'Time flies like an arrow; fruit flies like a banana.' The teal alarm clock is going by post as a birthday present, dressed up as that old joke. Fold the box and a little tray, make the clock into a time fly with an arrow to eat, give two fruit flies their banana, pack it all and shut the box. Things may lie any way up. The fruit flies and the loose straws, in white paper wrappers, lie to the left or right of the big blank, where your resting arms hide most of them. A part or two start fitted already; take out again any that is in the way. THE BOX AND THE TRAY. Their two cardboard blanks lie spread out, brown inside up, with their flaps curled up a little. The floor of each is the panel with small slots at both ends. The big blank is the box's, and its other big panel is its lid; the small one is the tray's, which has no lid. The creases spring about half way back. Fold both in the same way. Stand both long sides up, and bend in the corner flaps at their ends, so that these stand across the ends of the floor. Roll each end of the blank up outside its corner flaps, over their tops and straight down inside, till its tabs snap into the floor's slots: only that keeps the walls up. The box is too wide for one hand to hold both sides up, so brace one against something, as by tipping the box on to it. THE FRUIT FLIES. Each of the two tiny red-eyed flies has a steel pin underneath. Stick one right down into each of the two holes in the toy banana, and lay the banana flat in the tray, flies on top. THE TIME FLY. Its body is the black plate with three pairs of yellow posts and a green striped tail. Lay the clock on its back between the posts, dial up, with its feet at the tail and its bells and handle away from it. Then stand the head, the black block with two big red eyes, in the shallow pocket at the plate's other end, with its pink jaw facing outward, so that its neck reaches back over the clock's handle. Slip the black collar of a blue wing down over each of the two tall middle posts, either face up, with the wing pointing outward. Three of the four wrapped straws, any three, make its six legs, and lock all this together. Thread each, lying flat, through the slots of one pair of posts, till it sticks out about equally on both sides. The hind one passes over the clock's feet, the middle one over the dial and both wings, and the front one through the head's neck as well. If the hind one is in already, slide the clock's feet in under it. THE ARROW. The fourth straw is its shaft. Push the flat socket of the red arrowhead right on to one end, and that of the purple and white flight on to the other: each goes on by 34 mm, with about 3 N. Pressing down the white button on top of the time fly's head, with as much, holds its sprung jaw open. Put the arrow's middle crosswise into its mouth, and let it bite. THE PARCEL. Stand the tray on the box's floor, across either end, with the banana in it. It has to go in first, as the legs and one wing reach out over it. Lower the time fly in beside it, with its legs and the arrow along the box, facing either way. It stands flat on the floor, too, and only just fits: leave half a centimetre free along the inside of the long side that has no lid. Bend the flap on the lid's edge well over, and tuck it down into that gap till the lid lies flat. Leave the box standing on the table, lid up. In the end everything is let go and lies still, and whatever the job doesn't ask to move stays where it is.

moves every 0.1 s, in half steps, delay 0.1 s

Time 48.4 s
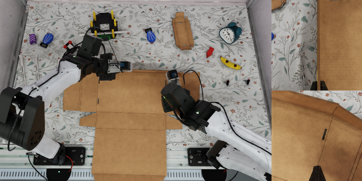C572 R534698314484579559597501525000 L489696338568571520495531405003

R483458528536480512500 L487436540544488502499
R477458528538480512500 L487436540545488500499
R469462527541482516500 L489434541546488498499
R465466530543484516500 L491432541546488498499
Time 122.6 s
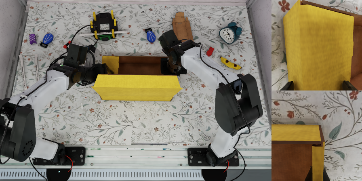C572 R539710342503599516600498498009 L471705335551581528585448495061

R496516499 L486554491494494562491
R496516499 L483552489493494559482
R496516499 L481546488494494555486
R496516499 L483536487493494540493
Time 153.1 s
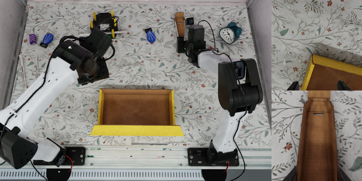C572 R558717386495569572599497510051 L465679325500598521595493531051

R422402479512448502500 L532516544485446488500
R412408479516442504500 L531516542485446490507
R410412477517440506500 L530518539485444490505
R412412477517438506500 L526518538485444490507
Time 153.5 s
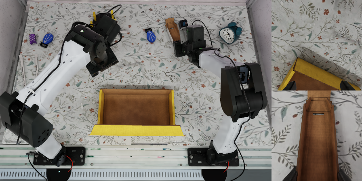C572 R551715379482575564595497530051 L471680335501599517584490554059

R411414475519438507500 L526520533484444492505
R410416472518438509500 L524520533486444492507
R407416469519436512500 L524520533486444491500
R408416465518436513500 L523522530486444491506
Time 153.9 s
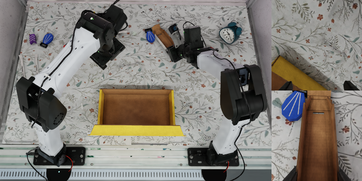C572 R541714372467577554585499553051 L477682344502599515566488574068

R410416462520436516500 L520522531486444491500
R411416458523436519500 L521528529485444490507
R412414456524436522500 L522532527484444492505
R422414464526444523500 L515540516480454497500
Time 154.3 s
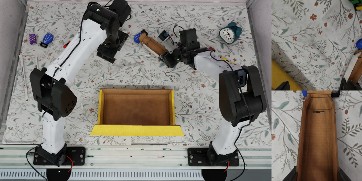C572 R531715364452578541568503573051 L481684352505599513544486588076

R433414474526452521500 L509546504478464502500
R441412482526458521500 L500550494474472505500
R443412487526462521500 L497550490474476507500
R434414477528456523500 L496536488478482507500
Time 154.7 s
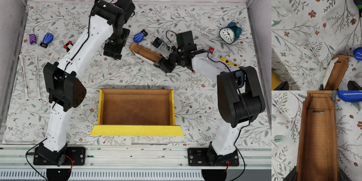C572 R525715357442576530552506585051 L484690356504600509529491595077

R425416467526448527500 L494524483483488506500
R425436465526448527500 L494524476485494505500
R432454470524452526500 L498528478489496502500
R443466481523462524500 L501534481490498503500
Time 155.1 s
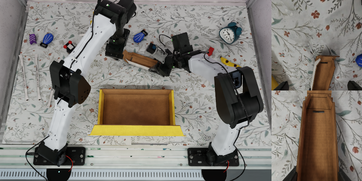C572 R518714350434573519535507593051 L484693356502600504524495597077

R457478494522472521500 L504534484493498502500
R466480506520480520500 L508520490
R470476517521486519500 L508514490
R475482516517490517500 L505508491
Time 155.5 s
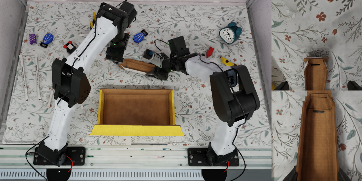C572 R514717347430570514525506597051 L484700355500600501523500597077

R481484512516492515500 L505498491
R484488509513492511500 L506498489
R485492507509494510500 L506500489
R487496506507494509500 L505502487
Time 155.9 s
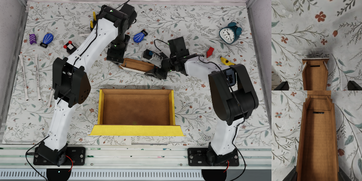C572 R513717348427567515523503597051 L484703356500600501523499597077

R490500505508496507500 L504502489
R490502503506496507500 L504496489
R493500502504496506500 L504488489
R494500500503496503500 L504482489
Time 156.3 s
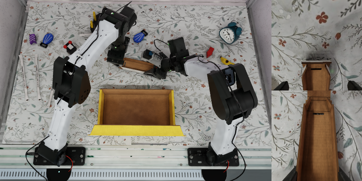C572 R512717349426565516522501598051 L484706356500600500523500597077

R494500498 L503482486
R496500499 L503482486
R496500499 L503482486
R496500499 L503482486
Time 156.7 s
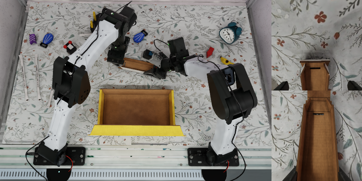C572 R512717349425565516522501598051 L484706356500600501523499597077

R494500498 L503482486
R496500499 L503482486
R496500499 L503482486
R496500499 L503484486
R496500499 L501490487
R496500499 L500498489
R496500499 L499504491
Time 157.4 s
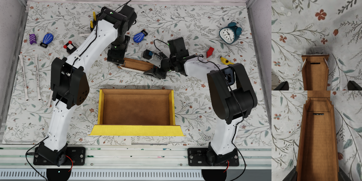C572 R512717349425565516521500598051 L484703355501600502522497597077

R496500499 L498506493
R496500499 L498506493
R496500499 L498506493
R496500499 L498506495
R496500499 L497504497
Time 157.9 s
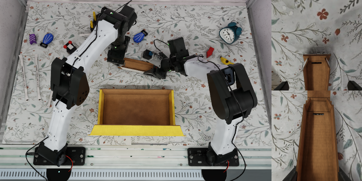C572 R512717349425565516521500598051 L484703355501600502522498597077

R496500499 L498504499
R496500499
R496500499
R496500499
R496500499
R496500499
R496500499 L499516502
R496500499 L501530503499502504500
R496500499 L503542503
R496500499 L506544507
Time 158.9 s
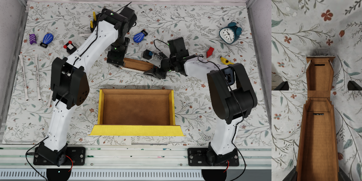C572 R512717349425565516521500598051 L484704354500600500523500597077

R496500499 L506544507500500504500
R496500499 L505542508
R496500499 L504542512
R496500499 L500542511
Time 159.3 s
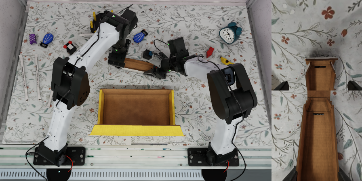C572 R512717349425565516521500598051 L485707353500600500523500597077

R496500499 L497546507
R496500499 L497548507
R496500499 L497544507
R496500499 L499544508
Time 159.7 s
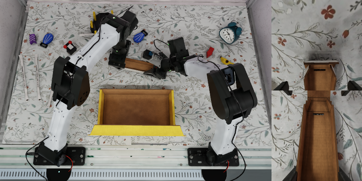C572 R512717349425565516521500598051 L485709354500600500523500597077

R496500499 L499546508
R496500499 L498546506
R496500499 L498540506
R496500499 L498536506
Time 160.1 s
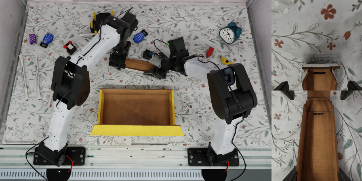C572 R512717349425565516521500598051 L485711354501600500523499597077

R496500499 L496532505
R496500499 L496532505
R496500499 L496532505
R496500499 L496532505
R496500499 L496532505
R496500499 L496532505
R496500499 L496532505
R496500499 L496532505
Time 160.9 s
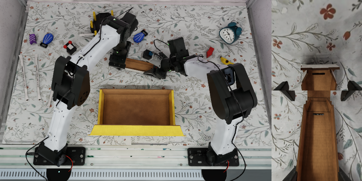C572 R512717349425565516521500598051 L485711354501600501523499597077

R496500499 L497528503
R496500499 L497518501
R496500499 L499506502
R496500499
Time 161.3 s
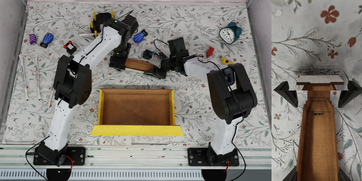C572 R512717349425565516521500598051 L485715354499600499523501597077

R496500499
R496500499 L500498500500500500479
R496500499 L500498500500500500479
R496500499 L500498500500500500489
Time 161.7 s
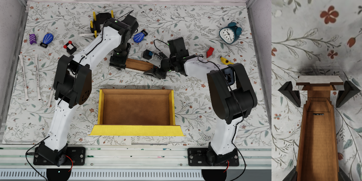C572 R512717349425565516521500598051 L485715354499600500523501597067

R496500499 L500498500
R496500499 L500498500
R496500499 L500498500
R496500499 L502498501500500500491
R496500499 L502498501500500500491
R496500499 L502498501500500500486
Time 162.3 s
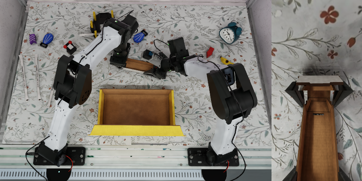C572 R512717349425565516521500598051 L485715354499600500523501597052

R496500499 L503498499500500500490
R496500499 L503498499500500500485
R496498499 L507498498499500497490
R496498499 L509496499499502497485
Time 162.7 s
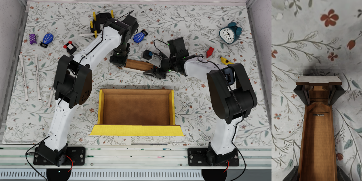C572 R512717349425564516521500598051 L484715354497600500522501597033

R496498499 L510498497499502497490
L510498497499502497495
R496498499 L510498497
L510498497
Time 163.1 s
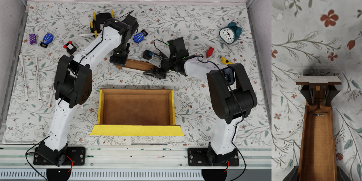C572 R512717349425564516521500598051 L484715355497600500522501597021

R496498499 L510498497
L510498497
L510498497
L510498497
L507498498
L505498498
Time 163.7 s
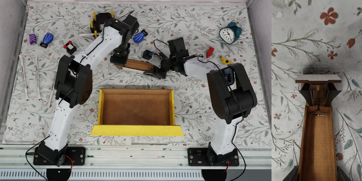C572 R512717349425564516521500598051 L485715354497600500523501597021

hold
hold
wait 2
L502500501501500498512
L502500501501500498512
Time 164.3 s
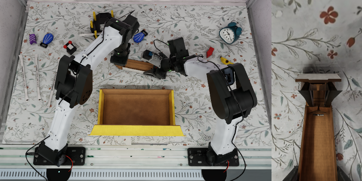C572 R512717349425564516521500598051 L485715354497600500523501597023

L500500500501500498506
hold
hold
hold
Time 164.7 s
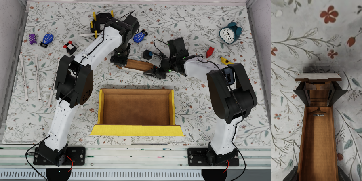C572 R512717349425564516521500598051 L485715354497600500523501597032

L497488501
L497476503
L495464502
L495452502
L493434502501502498500
L489420500503504499500
L482434502507516492500
